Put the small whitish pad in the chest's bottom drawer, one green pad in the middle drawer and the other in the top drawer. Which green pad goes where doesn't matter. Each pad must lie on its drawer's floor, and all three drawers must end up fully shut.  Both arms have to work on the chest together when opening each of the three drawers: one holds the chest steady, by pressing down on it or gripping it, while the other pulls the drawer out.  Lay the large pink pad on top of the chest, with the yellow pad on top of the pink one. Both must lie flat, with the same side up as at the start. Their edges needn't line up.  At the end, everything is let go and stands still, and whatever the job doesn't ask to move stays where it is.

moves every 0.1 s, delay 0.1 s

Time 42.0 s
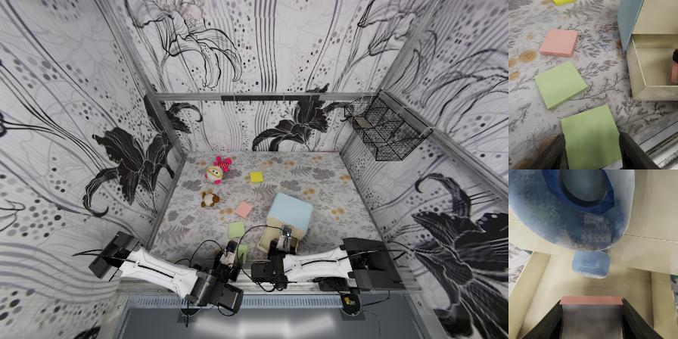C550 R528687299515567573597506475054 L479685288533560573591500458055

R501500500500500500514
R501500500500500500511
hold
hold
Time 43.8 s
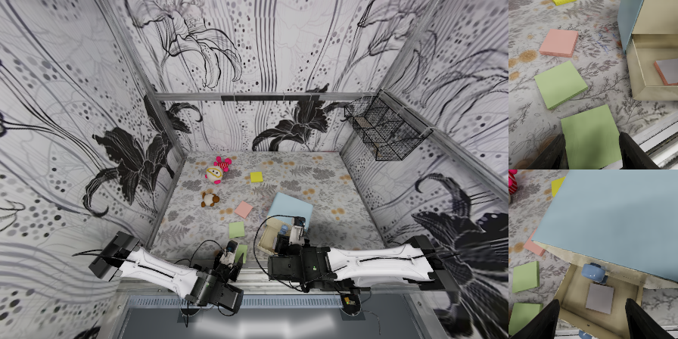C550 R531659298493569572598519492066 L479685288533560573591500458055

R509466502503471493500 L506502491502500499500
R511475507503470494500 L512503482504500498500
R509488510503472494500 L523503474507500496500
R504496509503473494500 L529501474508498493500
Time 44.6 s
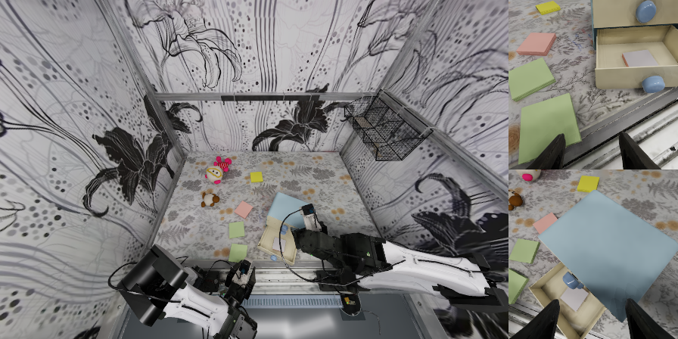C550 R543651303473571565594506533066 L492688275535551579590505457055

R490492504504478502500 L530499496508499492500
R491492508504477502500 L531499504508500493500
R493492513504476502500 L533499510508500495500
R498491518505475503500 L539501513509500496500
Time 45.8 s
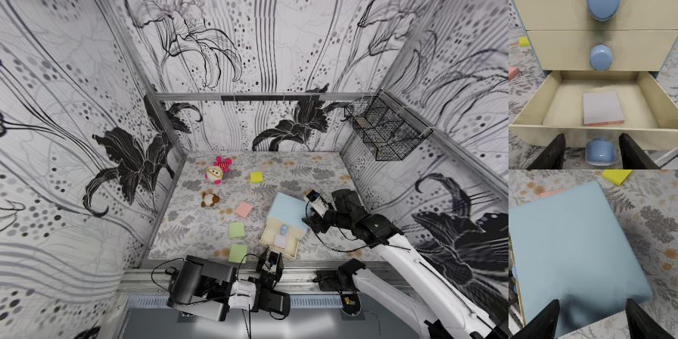C550 R555657317453576544571504570066 L521691290537530588592502461055

R487502505509491505500 L521502528502504499500
R492511502504494502500 L522501530502505499500
R497519498499496499500 L523501530502505498500
R498518496498497499500 L519500523501505498500
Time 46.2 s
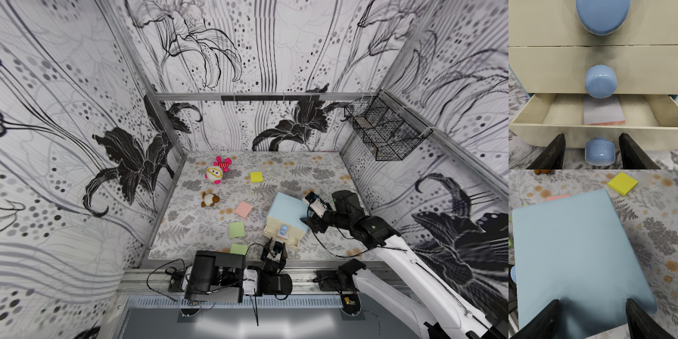C550 R553657318448572546567501574066 L525692301536528589592503462055

R500523494495498497500 L519498518500505497500
R503528491493498495500 L520496515500506497500
R504527491492498495500 L517497511500505497500
R504527491492499495500 L513499508500504497500
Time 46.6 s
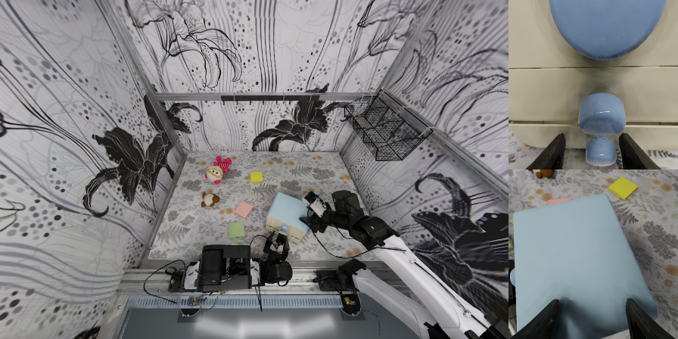C550 R552657319447571547566500575066 L529692308537527589592504461055

R503526490492498495500 L509497501499504497500
R504526490492498495500 L507494499498503497500
R504526490492498495500 L505486497496503498500
R504526489492498495500 L504480495494502499500
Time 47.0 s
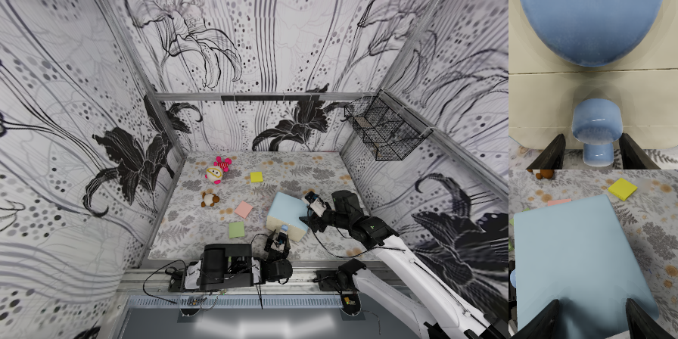C550 R552657319447570547566500575066 L530692309538527589591505459055

R503526490492498495500 L503475495493502498500
R503526490492498495500 L503478494493502498500
R504526490492498495500 L501489494494502500500
R504526489492498495500 L500495495494502502500
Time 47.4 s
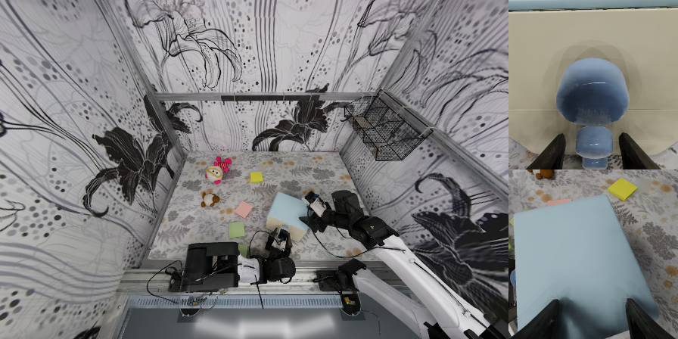C550 R552657319447570547566500575066 L530684308538530588591502459055

R503526490492498495500 L501495496495502501500
R504526490492498495500 L503490496495502500500
R504526490492498495500 L504487495495503499500
R503526489492498495500 L504486495494503498500
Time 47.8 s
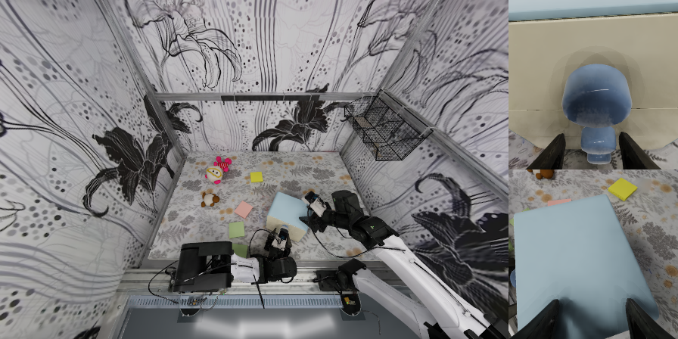C550 R552657319447570547566500575066 L529683308536534587591505460055

R503526489492498495500 L504489496495502498500
R504526490492498495500 L504493497496502498500
R504526490492499495500 L503496497497502498500
R504526490492498495500 L503497498497502497500
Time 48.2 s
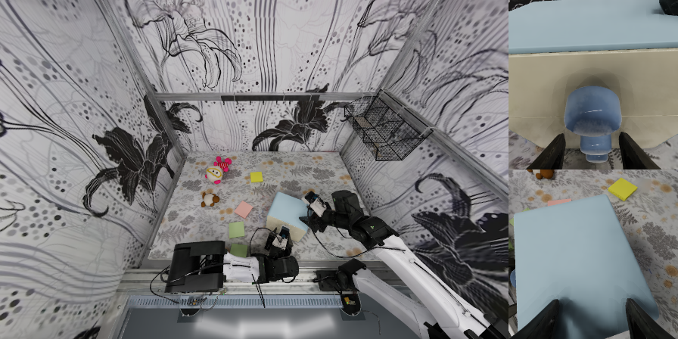C550 R552657319447570547566500575066 L530681307536537585591505459055

R504526490492498495500 L504496498498502496500
R504526490492498495500 L504495498498502496500
R503526489492498495500 L503495498498501496500
R503526489492498495500 L502495499499501497500
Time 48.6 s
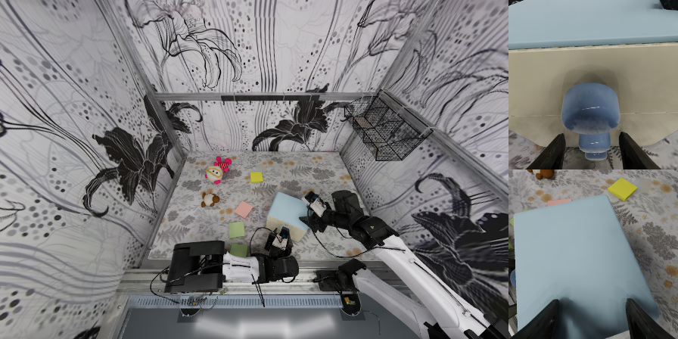C550 R552657319447570547566500575066 L530681307538538585591504458055

R504526490492498495500 L501498500
R504526490492498495500
R504526490492498495500
R503526489492498495500
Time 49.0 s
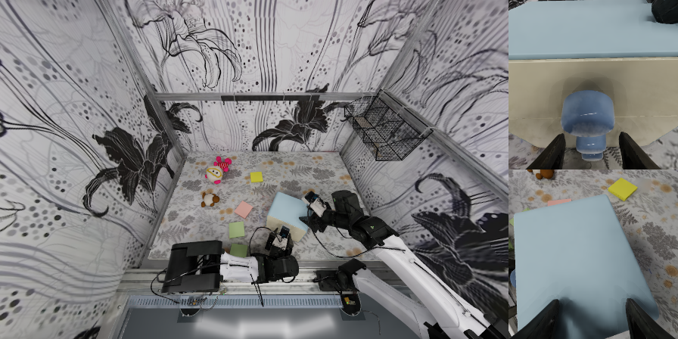C550 R552657319447570547566500575066 L531680307539538584590502457055

R503526489492498495500
R504526490492498495500
R504526490492499495500 L498502501
R504526490492498495500 L498502500
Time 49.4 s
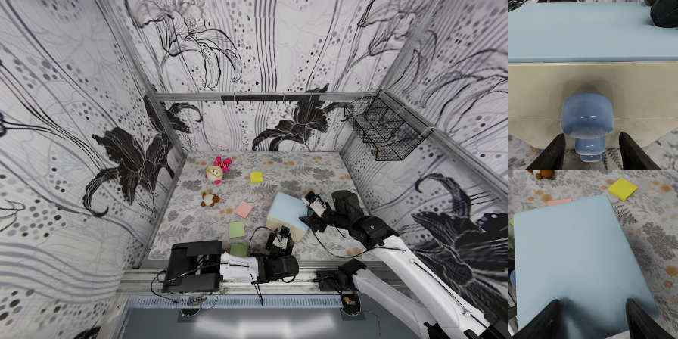C550 R552657319447570547566500575066 L531680307539538584590501457055

R504526490492498495500 L499502500
R504526489492498495500
R503526489492498495500
R503526489492498495500 L500501502500499501463
R504526490492498495500 L500501503500499501463
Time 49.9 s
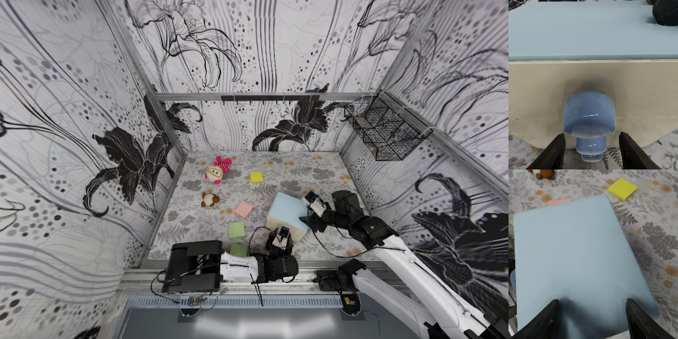C550 R552657319447570547566500575066 L531680307539538584590501457047

R504526490492499495500 L500501503500499501480
R504526489492498495500 L501501502500500500491
R504526489492498495500 L499501497500500500490
R504526489492498495500 L496501491500499500490
R504526489492498495500 L491501479
R504526489492498495500 L484501470
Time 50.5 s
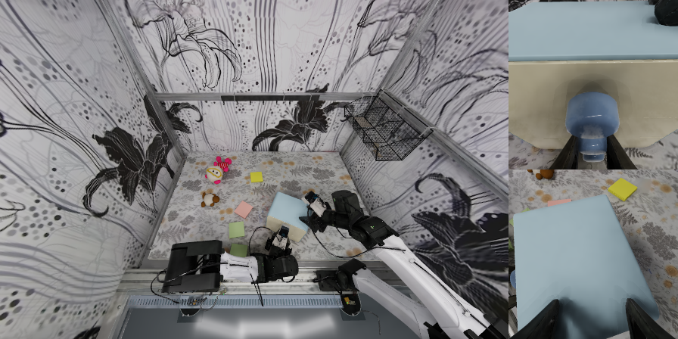C550 R552657319447570547566500575066 L530680307539537584591501458028

R504526489492498495500 L480501462
R504526489492498495500 L481501463
R504526489492498495500 L485501472
R504526489492498495500 L487500476
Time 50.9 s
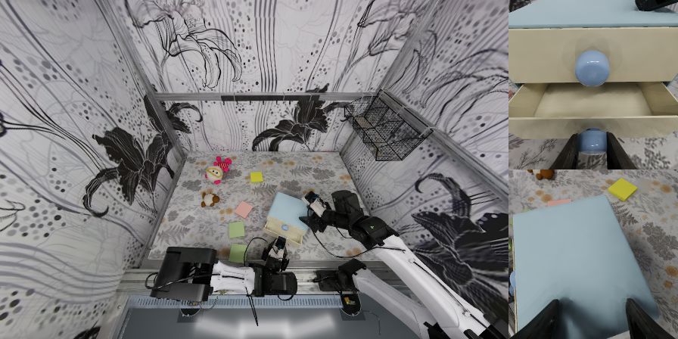C550 R552657319447570547566500575066 L526680297538537585591501458028

R504526489492498495500 L488500479
R504526489492498495500 L489500480
R504526489492498495500 L490500483
R504526489492498495500 L491500486
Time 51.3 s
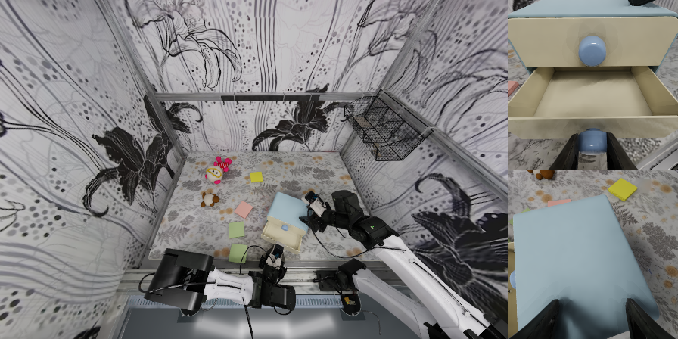C550 R552657319447570547566500575066 L523680291538537585591501458028

R504526489492498495500 L493500490
R504526489492498495500 L494500491
R504526489492498495500 L494500491
R504526489492498495500 L493500490
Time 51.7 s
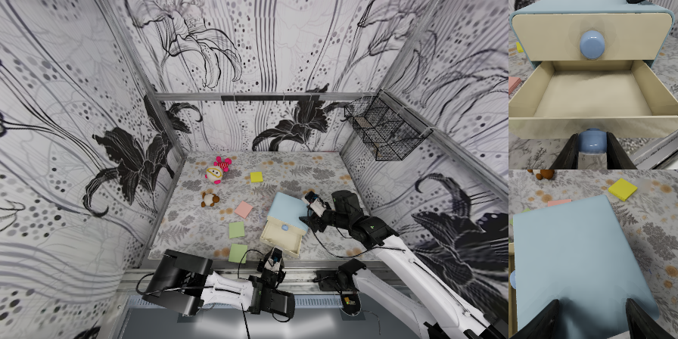C550 R552657319447570547566500575066 L522680288538537585591501458028

R504526489492498495500 L493500490
R504526489492498495500 L494500492
R504526489492498495500 L495500494
R504526489492498495500 L496500496
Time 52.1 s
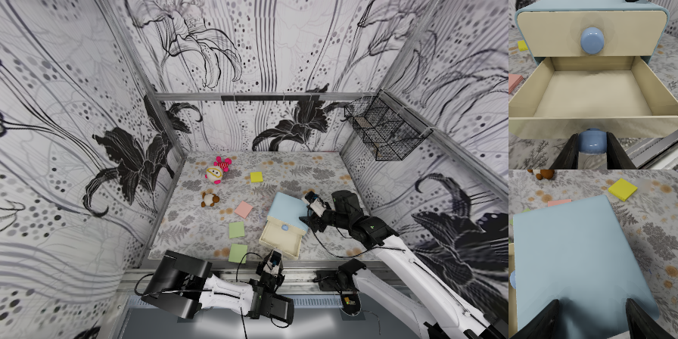C550 R552657319447570547566500575066 L521680285538537585591501458028

R504526489492498495500 L497500498
R504526489492498495500 L497500498
R504526489492498495500 L497500498
R504526489492498495500 L498500498
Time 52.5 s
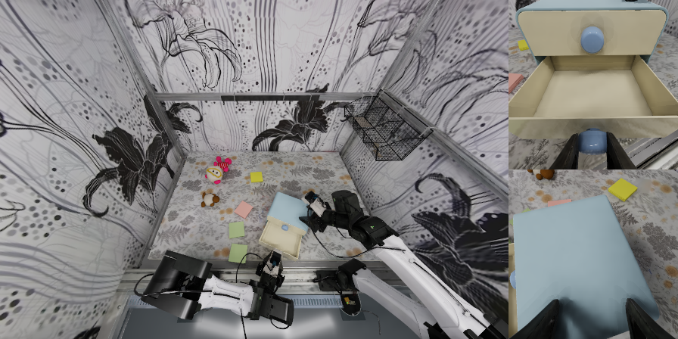C550 R552657319447570547566500575066 L520680285538537585591501458028

R504526489492498495500
R504526489492498495500
R504526489492498495500
R504526489492498495500
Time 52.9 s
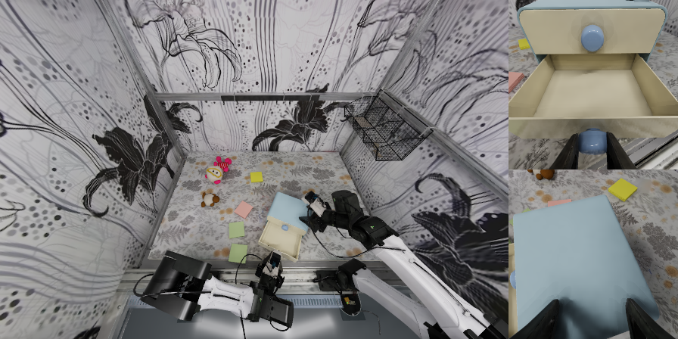C550 R552657319447570547566500575066 L520680284538537585591501459028

R504526489492498495500
R504526489492498495500 L500500500500501500540
R504526489492498495500 L500500500500500500540
R504526489492498495500 L500500500500501501540
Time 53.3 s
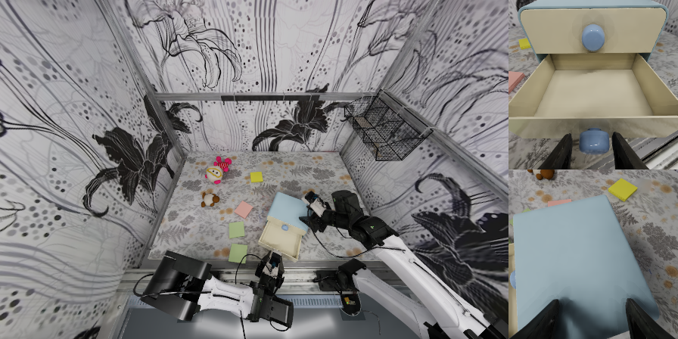C550 R552657319447570547566500575066 L520680284538537585591501459054

R504526489492498495500 L500500500500501501526
R504526489492498495500 L501500500500501501518
R504526489492498495500 L501499500500501501506
R504526489492498495500
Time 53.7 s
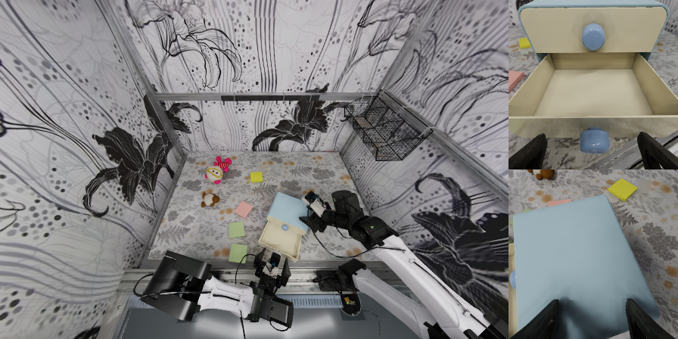C550 R552657319447570547566500575066 L520680284538538584591501459090

R504526489492498495500
R504526489492498495500
R504526489492498495500 L497495497
R504526489492498495500 L494492493
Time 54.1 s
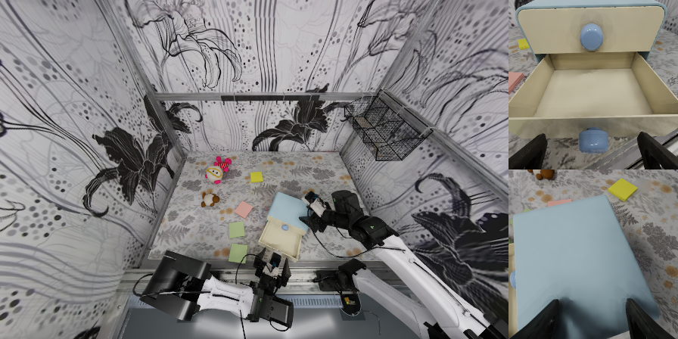C550 R552657319447570547566500575066 L520680284538538584591502458091

R504526489492498495500 L481491486498497500500
R504526489492498495500 L470492480496495501500
R504526489492498495500 L472493483496494501500
R504526489492498495500 L462498491494491502500
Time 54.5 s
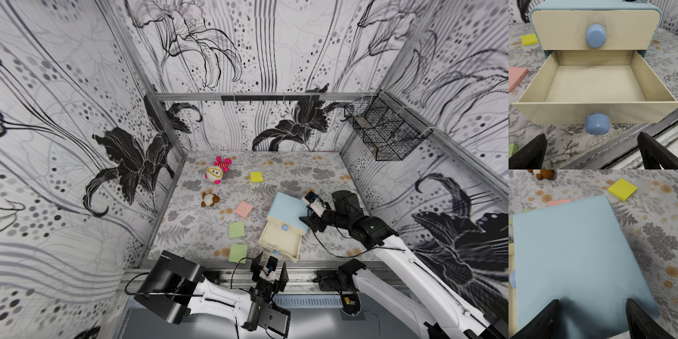C550 R552657319447570547566500575066 L516678279538540583591500458091

R504526489492498495500 L454503497493489504500
R504526489492498495500 L450505497492489504500
R504526489492498495500 L448507502491488505500
R504526489492498495500 L445509510490487506500
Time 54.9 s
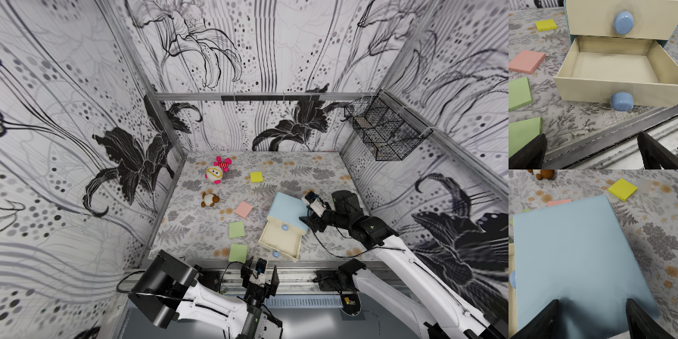C550 R552657319447570547566500575066 L506678276532547582594497466091

R504526489492498495500 L444510514490486507500
R504526489492498495500 L451509518490488507500
R504526489492498495500 L459509521492489507500
R504526489492498495500 L466508522493490507500
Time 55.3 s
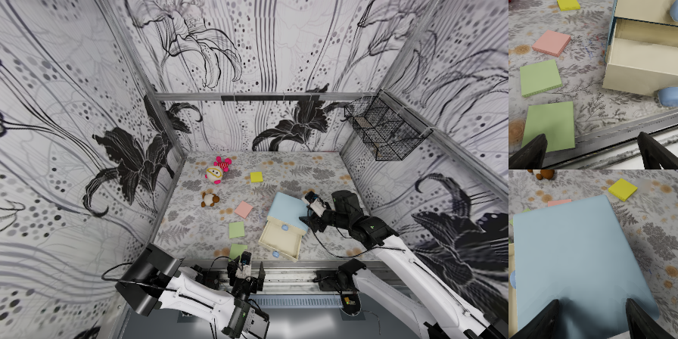C550 R552657319447570547566500575066 L492680280522558579597495477091

R504526489492498495500 L473507518495493508500
R504526489492498495500 L478506514496496508500
R504526489492498495500 L484505508498498507500
R504526489492498495500 L487505507498499506500
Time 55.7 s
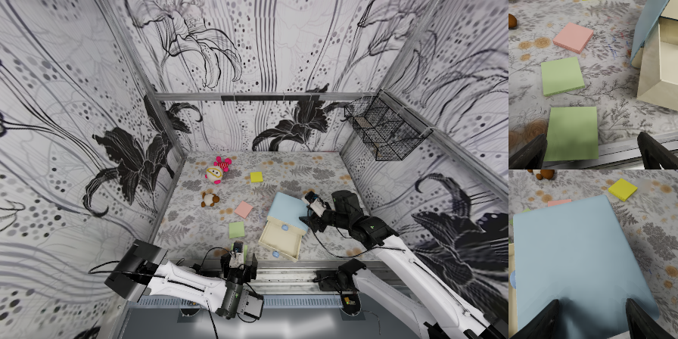C550 R552657319447570547566500575066 L485681286514563576599496486091

R504526489492498495500 L490504507499499506500
R504526489492498495500 L489504509499499505500
R504526489492498495500 L490504508499499505500
R504526489492498495500 L489504508499499505500
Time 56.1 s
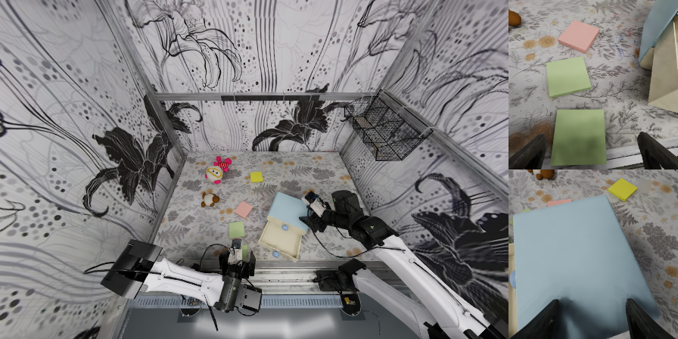C550 R552657319447570547566500575066 L483682288511565575599497488091

R504526489492498495500 L490504508498499505500
R504526489492498495500 L491503506499499504500
R504526489492498495500 L494502503500500504500
R504526489492498495500 L495502501500500504500
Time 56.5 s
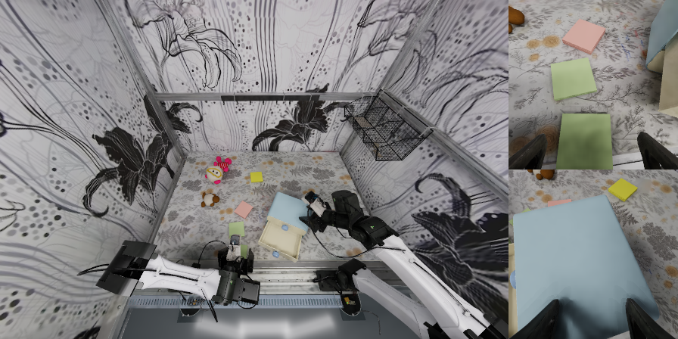C550 R552657319447570547566500575066 L482683290510567574599497489091

R504526489492498495500 L495503501500500504500
R504526489492498495500 L495502501501500504500
R504526489492498495500 L495502501501500504500
R504526489492498495500 L495502501501500504500
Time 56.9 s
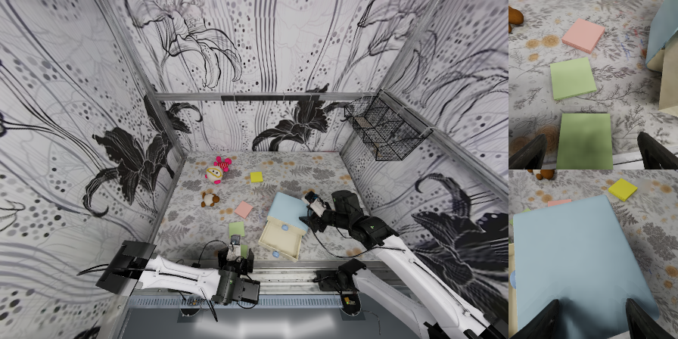C550 R552657319447570547566500575066 L482683290510567573599498489091

R504526489492498495500 L495502501501500504500
R504526489492498495500 L495502501501500503500
R504526489492498495500 L496501501
R504526489492498495500 L498500501
R504526489492498495500
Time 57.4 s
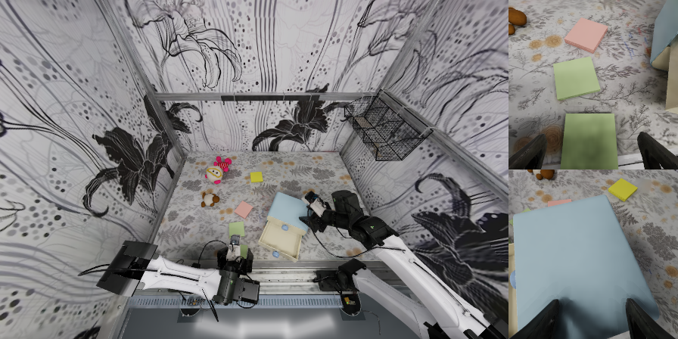C550 R552657319447570547566500575066 L480683290508567574599501489091

R504526489492498495500
R504526489492498495500
R504526489492498495500 L500506501
R504526489492498495500 L500513502
R504526489492498495500 L500522503
R504526489492498495500 L503524503
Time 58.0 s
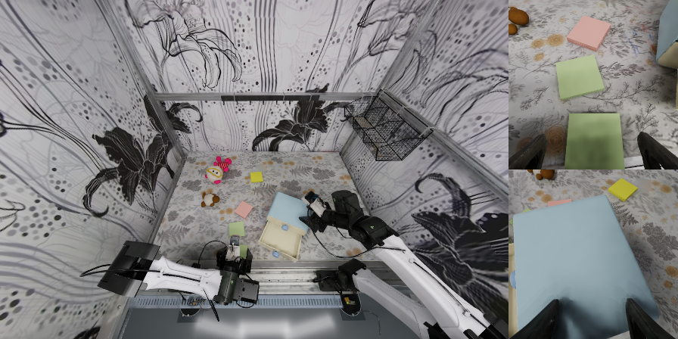C550 R552657319447570547566500575066 L479686291506567574599504489091

R504526489492498495500 L506522502499500496500
R504526489492498495500 L509515501499500494500
R504526489492498495500 L510513500499500494500
R504526489492498495500 L509512499499500494500
